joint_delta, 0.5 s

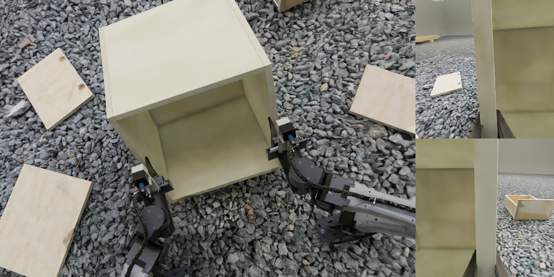R joints 50 55 40 11 49 2, 292 -160 326, 100 1 -4, 1 -100 1, 15. L joints -42 51 35 12 -43 -1, 301 194 319, 100 2 -4, 2 -100 -3, 14. Camera -7 -4 1191, 34 2 -94, -30 -95 -13

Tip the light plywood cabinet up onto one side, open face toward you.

R636428377518636534485 L376404384500376467486
